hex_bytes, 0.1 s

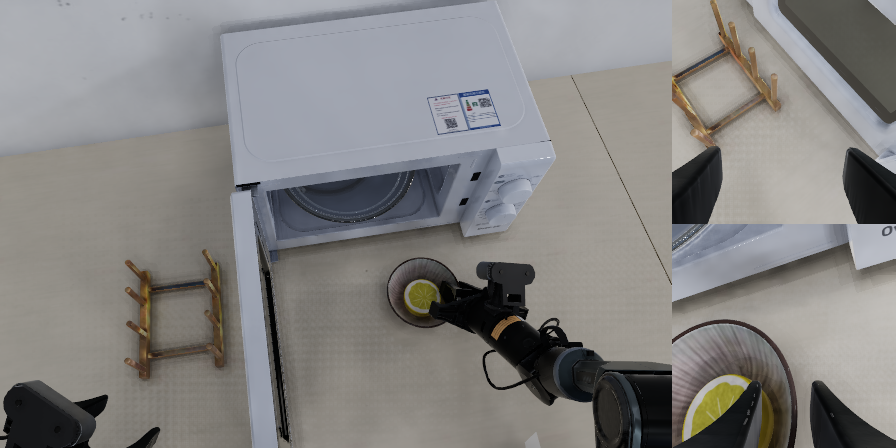R 189 833 271, -35 65 67, 91 40 9, 25. L -240 650 53, 31 78 55, 87 0 -50, 66. Camera 886, 0 91 42, 100 0 0

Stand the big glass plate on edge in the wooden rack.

8557F278D7EA80A7E8BCE80080080080080080056C
